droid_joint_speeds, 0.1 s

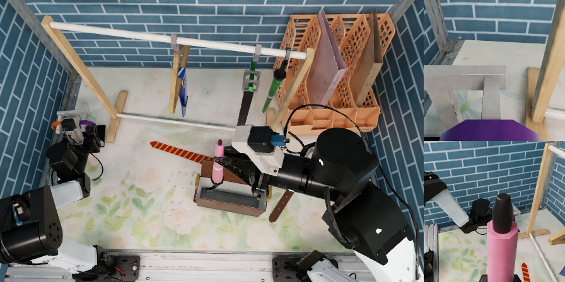R joints 36 70 96 -41 -36 -8, 205 -33 489, 30 93 -21, 95 -30 0, 14. L joints 19 102 33 53 12 3, 434 413 110, 96 10 -27, 10 -99 1, 54. Camera 53 -17 922, 38 0 -92, 1 -100 0

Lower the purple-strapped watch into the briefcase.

[0.00, 0.00, 0.00, 0.00, 0.00, 0.00, 1.00, 0.00, -0.20, 0.09, -0.23, 0.00, -0.03, 0.85]
